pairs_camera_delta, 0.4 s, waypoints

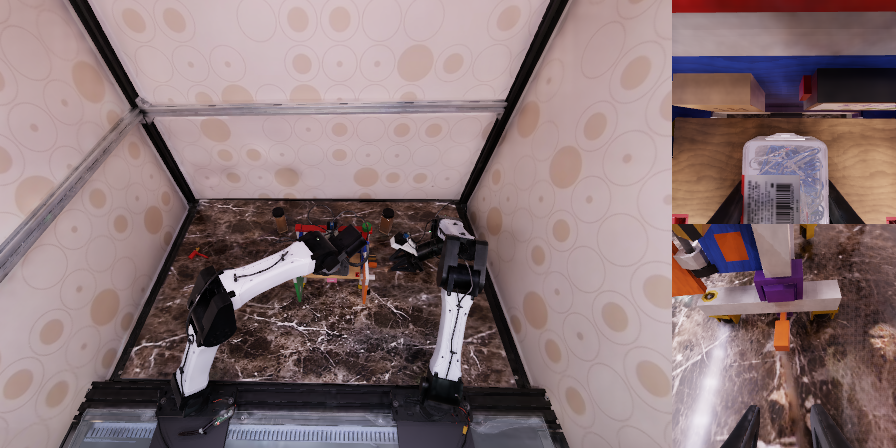R 201 135 994, -81 40 42, 4 -69 72, 36. L -13 120 867, 2 17 98, 100 4 -3, 50. Camera 885, -1 -64 -77

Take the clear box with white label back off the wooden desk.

R: position x=-1 y=+0 z=-1 rotation rx=-0.1 ry=+0.0 rz=-0.1 grip=-2 | L: position x=+0 y=-2 z=-11 rotation rx=-0.2 ry=+0.6 rz=-0.1 grip=+22
